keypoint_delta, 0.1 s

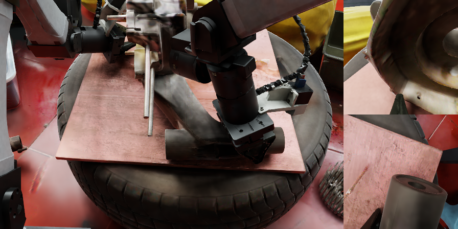R 148 451 343, 35 94 -6, 24 -15 -96, 56. L -66 444 647, 85 27 44, 46 -1 -89, 0. Camera 694, 2 74 68, 100 -2 0

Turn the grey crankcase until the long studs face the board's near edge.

R492490490479503500495508518 L505495498511489479515489481
